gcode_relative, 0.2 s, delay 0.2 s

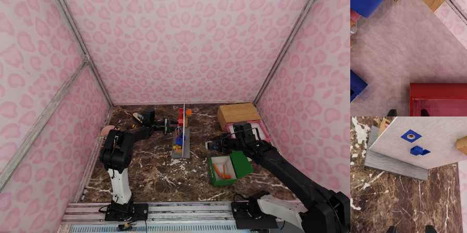R 274 -127 192, 47 61 -64, 80 3 60, 29. L 406 45 161, 13 -97 -19, 71 -4 70, 24. Camera -114 59 873, 64 1 -77, -1 -100 -2

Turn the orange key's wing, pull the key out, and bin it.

T1 G91 G1 X19.3 Y9.1 Z6.3 A2.6 B-5.5 C5.2 S28.1
T2 G91 G1 X0.2 Y-0.2 Z-0.2 A-0.1 B0.0 C0.0 S24.9
